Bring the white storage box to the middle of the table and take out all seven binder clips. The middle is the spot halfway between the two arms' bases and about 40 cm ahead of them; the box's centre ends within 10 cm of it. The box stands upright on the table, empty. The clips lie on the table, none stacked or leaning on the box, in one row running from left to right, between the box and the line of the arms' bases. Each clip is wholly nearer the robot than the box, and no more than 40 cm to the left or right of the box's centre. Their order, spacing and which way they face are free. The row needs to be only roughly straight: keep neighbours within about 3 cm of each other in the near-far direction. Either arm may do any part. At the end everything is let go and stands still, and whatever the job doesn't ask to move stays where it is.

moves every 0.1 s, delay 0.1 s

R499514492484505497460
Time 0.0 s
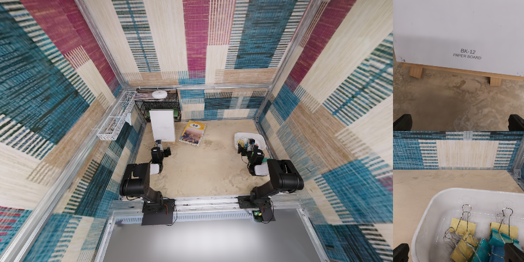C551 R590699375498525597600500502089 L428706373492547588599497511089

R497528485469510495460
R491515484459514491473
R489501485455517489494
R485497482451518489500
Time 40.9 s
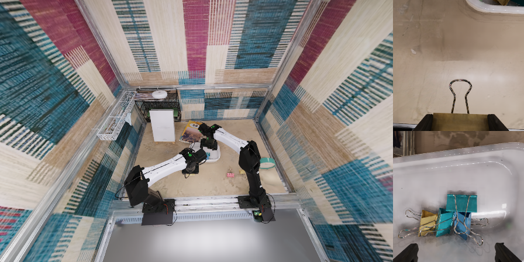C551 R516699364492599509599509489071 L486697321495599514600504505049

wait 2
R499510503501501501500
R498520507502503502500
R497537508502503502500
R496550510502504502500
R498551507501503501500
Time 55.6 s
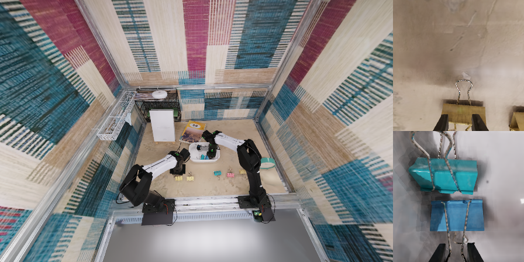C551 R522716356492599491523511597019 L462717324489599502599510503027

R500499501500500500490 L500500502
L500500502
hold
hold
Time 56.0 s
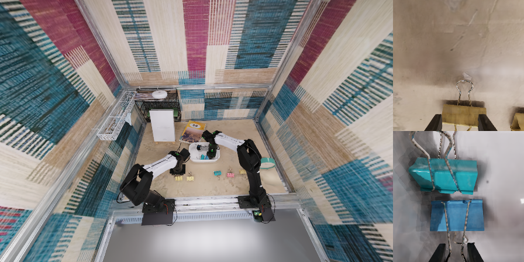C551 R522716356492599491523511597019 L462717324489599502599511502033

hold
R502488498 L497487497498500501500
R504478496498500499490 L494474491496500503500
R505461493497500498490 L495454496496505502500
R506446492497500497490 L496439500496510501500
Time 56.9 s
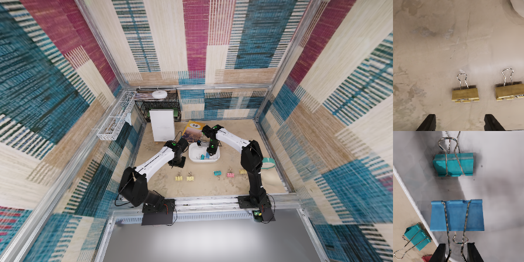C551 R522699354492599491537512592019 L464698333495600505597506477045

R498474459509559506490 L522491523503557488500
R497487460508561505490 L526493525503556487500
R491495464509562504490 L529492527504556485500
R489497467510562503490 L531491527505555484500
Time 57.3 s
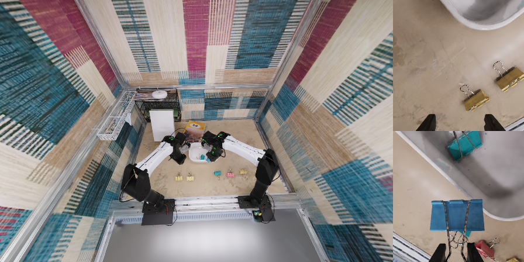C551 R522692337489599501577508563019 L468695340508600504573497432045

R480494467511560505490 L533490525506555484500
R474493467512558506490 L534491523505555484500
R474493472511544506490 L536491521503555485500
R477493478509530505490 L536491519501554485500
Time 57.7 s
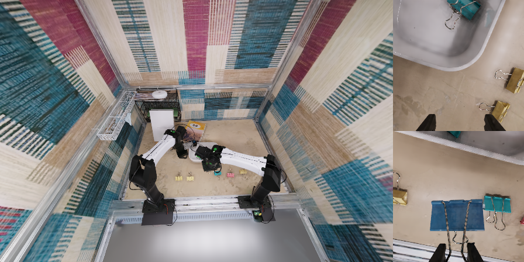C551 R516693323493599510597504524019 L475694349521598501536493407045

R487494493508516503490 L541493519500551486500
R493495504507506501490 L545495519499547487500
R497494510507503501490 L540504512498532490500
R498493510506501502490 L534511504497518493500
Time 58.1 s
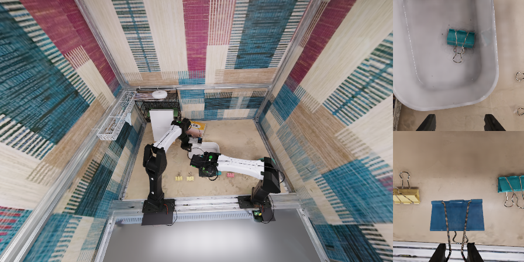C551 R511694315494599516600505505019 L487693363531595492483497401045

R498492509506501502490 L521509491495508495500
R498493509506501502490 L514502492496504496500
R498493509506501502490 L510497494498502496500
R498493509505501502490 L508496494498501496500
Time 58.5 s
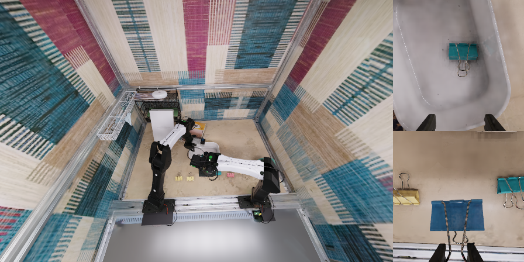C551 R511694315495599516600505505019 L492696364532594487474495404045

R498493507505501502490 L508497494498501497500
R498493505503501502490 L508497494498501497500
R498494504 L507498494498501497500
R499495502 L505498495
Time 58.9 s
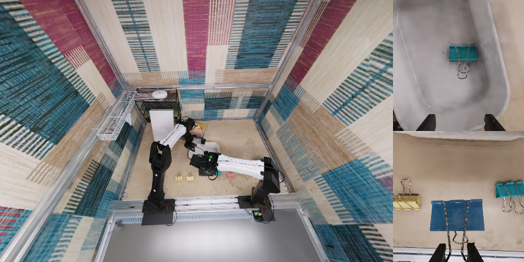C551 R511693317495598520600504505019 L493696364533593486473495404045

R500497500 L503499497
L500499498
hold
hold
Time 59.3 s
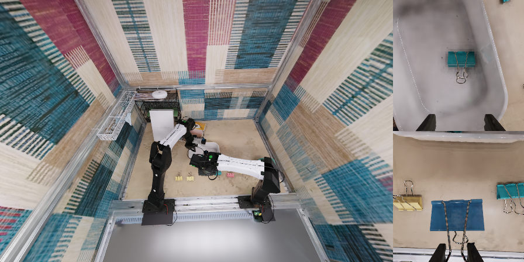C551 R510692318494598521600505504019 L494696363535592485472495404045

hold
hold
hold
hold
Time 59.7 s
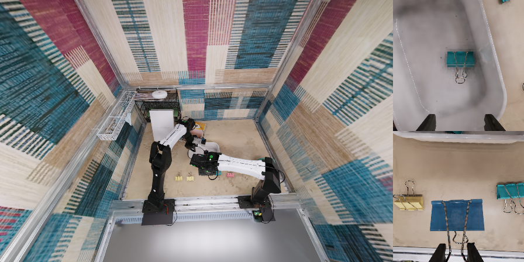C551 R510692318493598521600506504019 L494696363535592484472494404045

hold
R500509501497501500490
R499517503494502501490
R497532501487504502490
R496546498481506502490
R495556498483505501490
